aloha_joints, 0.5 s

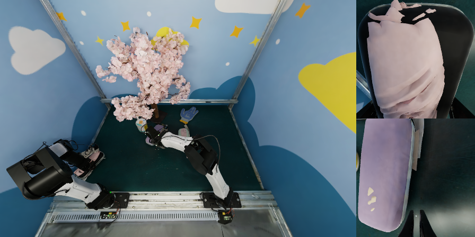R joints 56 125 91 -31 15 69, 347 67 42, 44 15 -88, -29 -91 -30, 9. L joints 48 96 54 -46 1 74, 189 503 28, 4 -1 -100, -43 -90 0, 83. Camera -52 -54 803, 63 -2 -78, -1 -100 2
[0.835, 1.674, 0.937, -0.800, 0.024, 1.288, 0.92, 0.979, 2.186, 1.590, -0.540, 0.264, 1.209, 0.10]

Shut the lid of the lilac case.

[0.835, 1.674, 0.937, -0.800, 0.024, 1.288, 0.46, 1.024, 1.891, 1.262, -0.430, 0.205, 1.210, 0.12]
